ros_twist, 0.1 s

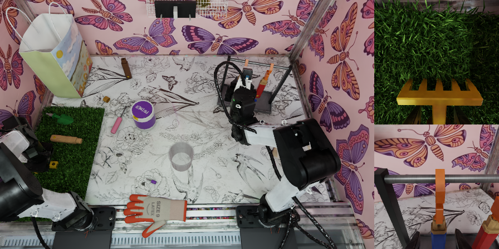R 454 -243 179, 97 -23 -12, -23 -97 1, 36. L 186 480 31, 0 23 -97, 100 -2 0, 36. Camera -93 -21 849, 47 -2 -88, -2 -100 2

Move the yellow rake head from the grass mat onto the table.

right_twist: {linear: {x: 0.000, y: 0.000, z: 0.000}, angular: {x: 0.00, y: 0.00, z: 0.00}}
right_gripper: {position: 0.037}
left_twist: {linear: {x: 0.000, y: 0.000, z: 0.000}, angular: {x: 0.00, y: 0.00, z: 0.00}}
left_gripper: {position: 0.031}
